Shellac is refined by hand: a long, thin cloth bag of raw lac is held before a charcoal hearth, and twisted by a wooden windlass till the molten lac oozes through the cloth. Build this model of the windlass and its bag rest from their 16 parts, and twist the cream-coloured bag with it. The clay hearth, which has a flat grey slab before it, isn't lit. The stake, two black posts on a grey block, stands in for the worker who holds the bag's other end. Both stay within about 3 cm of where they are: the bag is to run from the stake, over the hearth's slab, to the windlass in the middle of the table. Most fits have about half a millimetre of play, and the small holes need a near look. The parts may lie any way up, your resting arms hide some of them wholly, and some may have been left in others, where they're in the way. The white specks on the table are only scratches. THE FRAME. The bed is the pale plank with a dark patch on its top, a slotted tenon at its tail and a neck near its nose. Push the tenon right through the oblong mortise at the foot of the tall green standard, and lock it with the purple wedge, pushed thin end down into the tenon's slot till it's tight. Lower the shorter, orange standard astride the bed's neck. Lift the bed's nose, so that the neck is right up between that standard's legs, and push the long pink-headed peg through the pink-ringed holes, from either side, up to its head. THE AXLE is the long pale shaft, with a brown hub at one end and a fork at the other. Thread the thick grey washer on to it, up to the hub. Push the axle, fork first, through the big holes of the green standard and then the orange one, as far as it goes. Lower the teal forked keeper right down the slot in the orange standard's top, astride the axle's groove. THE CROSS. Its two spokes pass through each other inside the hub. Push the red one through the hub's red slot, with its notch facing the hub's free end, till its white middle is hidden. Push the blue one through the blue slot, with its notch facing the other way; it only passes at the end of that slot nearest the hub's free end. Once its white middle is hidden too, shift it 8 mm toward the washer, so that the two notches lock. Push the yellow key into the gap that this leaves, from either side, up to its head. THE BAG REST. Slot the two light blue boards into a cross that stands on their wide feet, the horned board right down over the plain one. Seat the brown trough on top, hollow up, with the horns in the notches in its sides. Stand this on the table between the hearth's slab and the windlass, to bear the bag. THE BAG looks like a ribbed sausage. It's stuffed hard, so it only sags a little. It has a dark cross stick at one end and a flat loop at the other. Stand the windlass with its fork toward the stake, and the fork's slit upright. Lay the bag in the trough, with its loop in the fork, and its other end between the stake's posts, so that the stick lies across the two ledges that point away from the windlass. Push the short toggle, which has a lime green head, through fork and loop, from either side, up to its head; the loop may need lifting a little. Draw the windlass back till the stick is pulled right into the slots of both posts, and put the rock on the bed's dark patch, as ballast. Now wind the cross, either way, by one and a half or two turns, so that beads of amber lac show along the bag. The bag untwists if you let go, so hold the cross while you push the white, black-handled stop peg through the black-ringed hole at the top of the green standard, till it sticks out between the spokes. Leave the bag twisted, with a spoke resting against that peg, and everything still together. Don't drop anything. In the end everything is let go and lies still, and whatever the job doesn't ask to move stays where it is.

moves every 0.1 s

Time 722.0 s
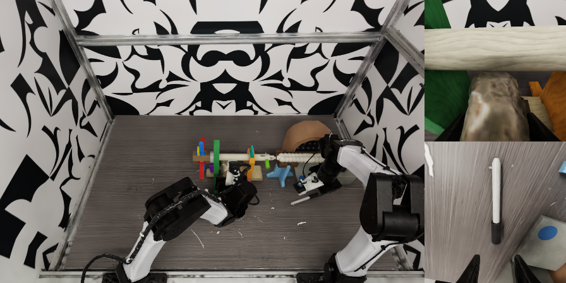C551 R598706358506600501468501595037 L516705378493528596600504506067

L514497503500506494490
L513497503500505494490
L511497502501504495490
L508496501501503496490
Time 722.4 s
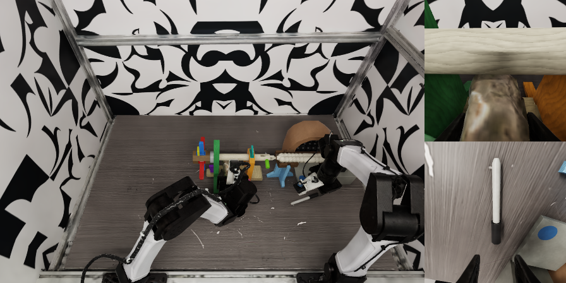C551 R598706358506600501468501595037 L518705379498529596600501502067

L505496500501501497490
L502496500
L500496500
L500497500
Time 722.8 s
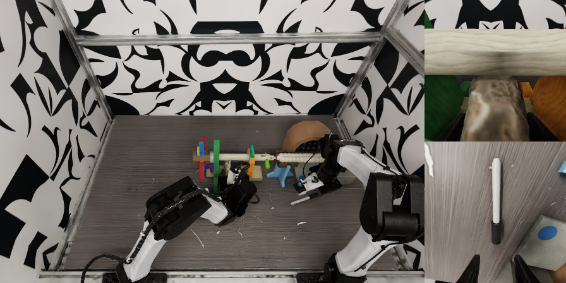C551 R598706358506600501468501595037 L519705379499529596600500501067

L500497499
L500497499
L499498500
L499498500
L499498500
L499498500
L498498501
L498499500
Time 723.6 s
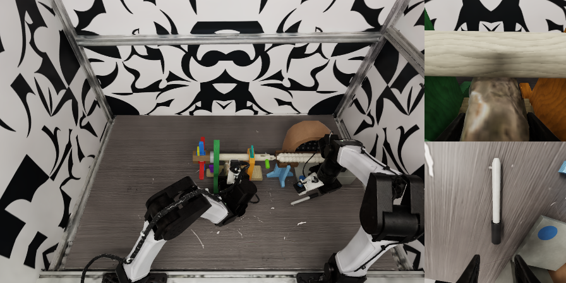C551 R598706358506600501468501595037 L519705379499528596600499501067

hold
hold
hold
hold
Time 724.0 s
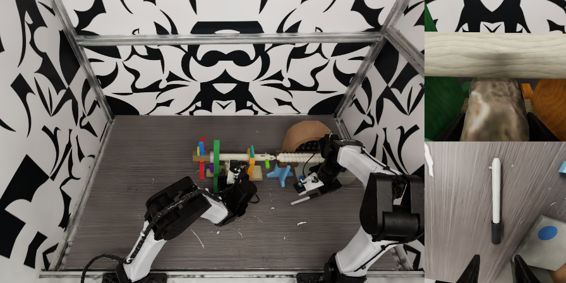C551 R598706358506600501468501595037 L518705379498528596600499502067

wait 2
L500501500
L501502500
L502504499
L502506499
L501507500
L502508500
L502508499
L501508499
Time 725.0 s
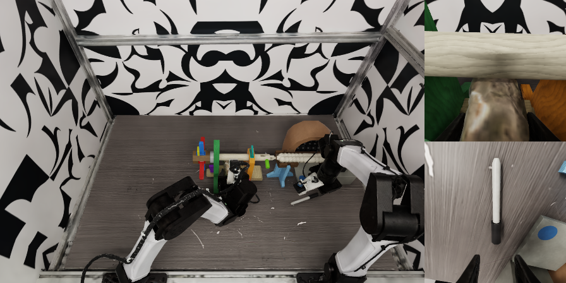C551 R598706358506600501468501595037 L519705379498527596600498502067

L501507499
L501507499
L501506499
L501504499
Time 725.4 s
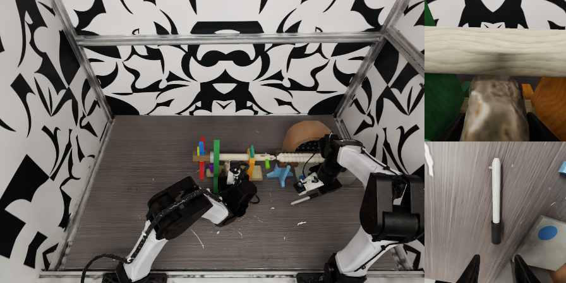C551 R598706358506600501468501595037 L519705379498527596600498503067

L501504499
L501504499
L501504499
L501504499
L501504499
L501504499
L501504499
L501504499
L501504499
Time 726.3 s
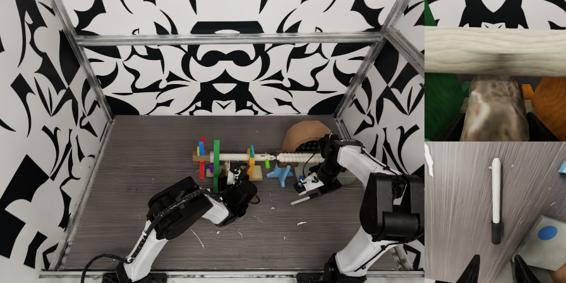C551 R598706358506600501468501595037 L519705379497527596600498503067

L501503499499502501514
L501502499499502501511
L500503499499502501507
L497508497497502504500
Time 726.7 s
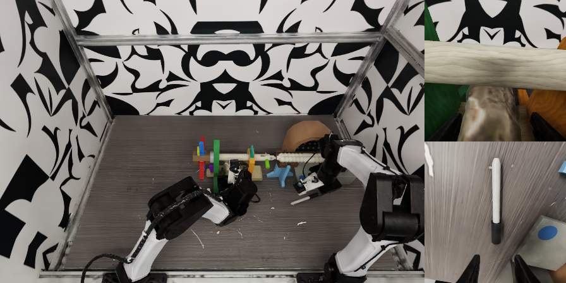C551 R598706358506600501468501595037 L520703380499524597600494503077

L496511496496501505500
L496512496496501506500
L496512496496501506500
L496512496496501506500
L496511496496501506500
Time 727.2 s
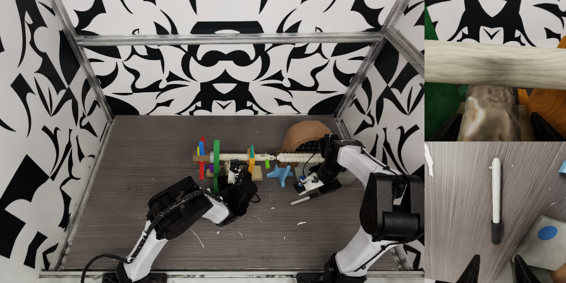C551 R598706358506600501468501595037 L520704380499525597600495503077

L496510496496501505500
L496508497497501504500
L497505498498500503500
L498502499
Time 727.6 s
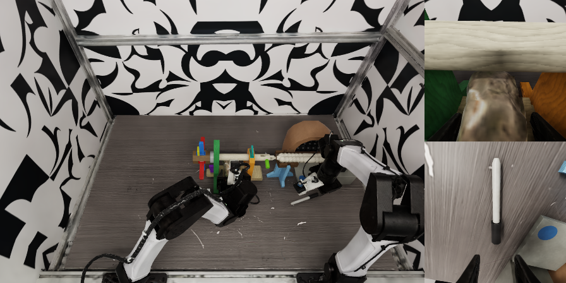C551 R598706358506600501468501595037 L519706379499528596600499502077

hold
L500498500
L500497500
L499497500
L499497501
L500497501
L499497501
L499497501
L499498501
L499497498
L499496495
L499495484
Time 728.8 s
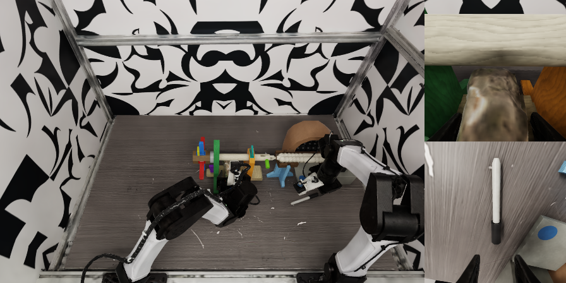C551 R598706358506600501468501595037 L519707378499529596600500501077

L499493474
L500491467
L499490468502499497500
L497492473501497497500
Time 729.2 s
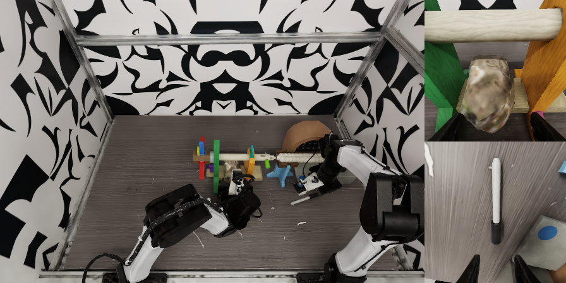C551 R598706358506600501468501595037 L520706368501529596600501499077

L495494484501497497500
L495494488501496497500
L494495489501497498500
L495495487501497498500
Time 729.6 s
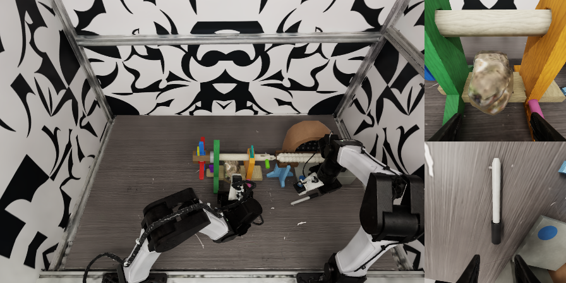C551 R598706358506600501468501595037 L520706363500528596600501500077

L497495488
L497495490501498498500
L496495491
L495496491
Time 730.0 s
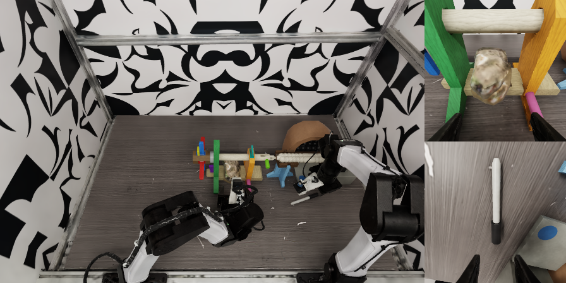C551 R598706358506600501468501595037 L520705360500528596600500500077

L496495491
L497496493
L497496496
L496496499
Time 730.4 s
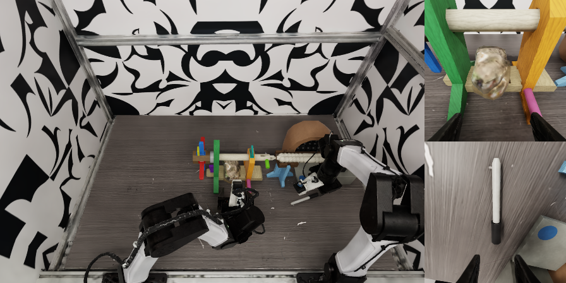C551 R598706358506600501468501595037 L520705358500528596600500500077

L496496500
L497496500
L497496500
L497496500
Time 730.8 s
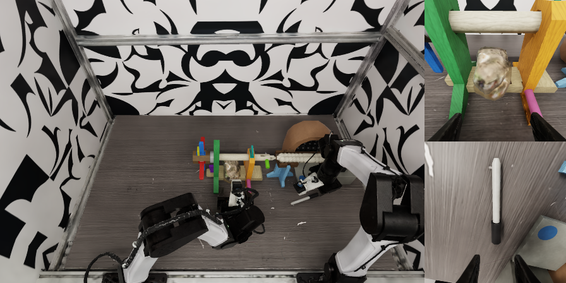C551 R598706358506600501468501595037 L520705358500528596600499501077

L498498500
hold
hold
hold
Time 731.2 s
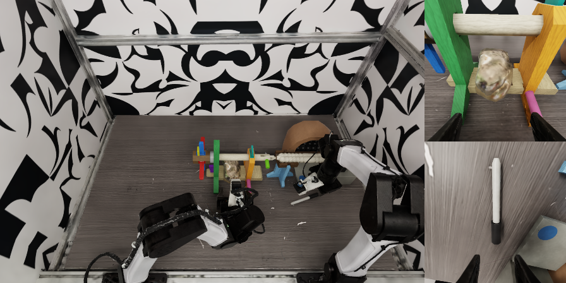C551 R598706358506600501468501595037 L519704358499527596600499501077

hold
R500506500
R501511500
R502519501
R502525500
R502527499
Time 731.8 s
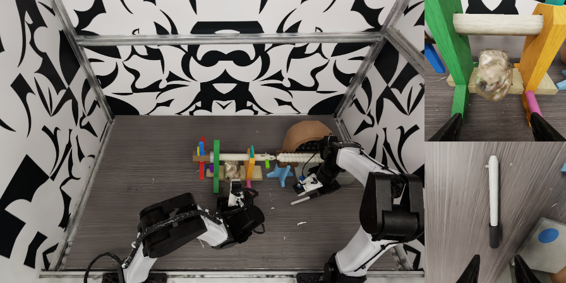C551 R598709359506600502468500595037 L519704358499527596600499501077

R503526500
R503522500499499501500
R503519500
R502518498
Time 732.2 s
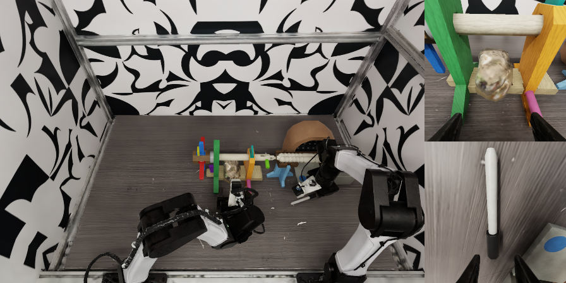C551 R599714359506600503468499595037 L519704358499527596600499501077

R501519497
R500519497
R500518497
R500515497
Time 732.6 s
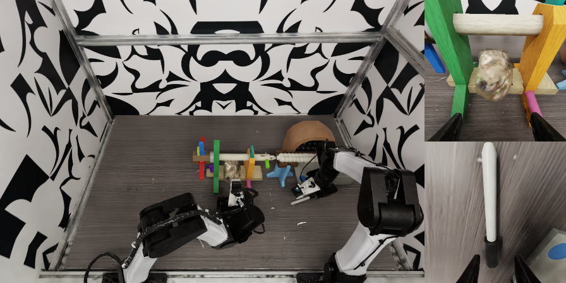C551 R599716360506600503468499595037 L519704358499527596600499501077

R500512496
R500511495497500501500
R500510494497500501500
R500510494497500501500
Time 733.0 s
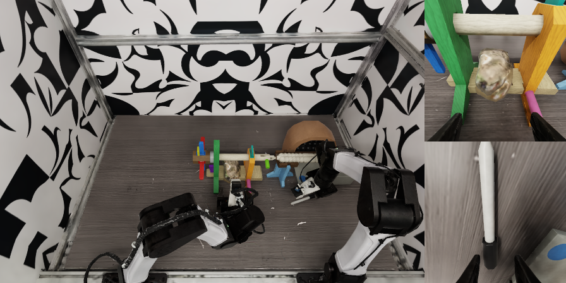C551 R599717360506600504468498595037 L519704358499527596600499501077

R500511494497499501500
R500509495497499501500
R500505497
hold
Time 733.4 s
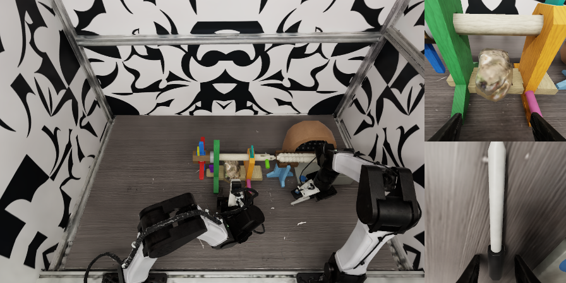C551 R599719359506600501467501595037 L519704358499527596600499501077

hold
R499500500500500500468
R500500500500500500468
R500500500500500500485
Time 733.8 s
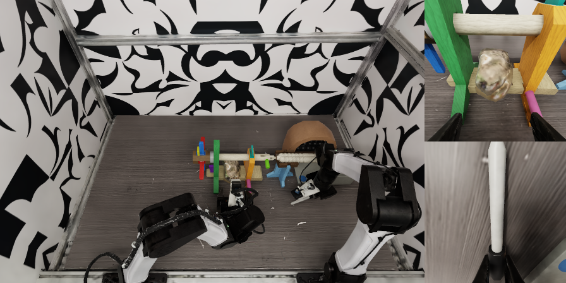C551 R599719359505600501467501594015 L519704358499527596600499501077

R500500500500500500492
R500500500500500500492
R500500500500500500492
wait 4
R500493500 L492498492
R500486500 L483496484
R494478498500503500490 L475490475
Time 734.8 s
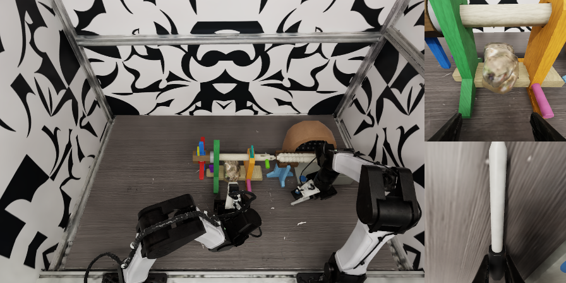C551 R599719358505600500467502594015 L515706354499529596600502500077

R489471498501505500490 L473482472500499498500
R484466499502508500490 L471478472501498497500
R486470500503507500490 L477484480501498498500
R478480496502512500490 L472490481495498501500
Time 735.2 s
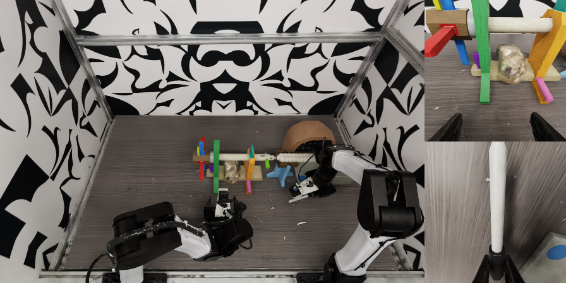C551 R596713357505600500472502596015 L508701346501529596600499500077

R471489492502517499490 L467493480489499503500
R470493492502517499490 L468493480487500503500
R467496488501521499490 L470497482483503503500
R466497488502524499490 L472506485478505505500
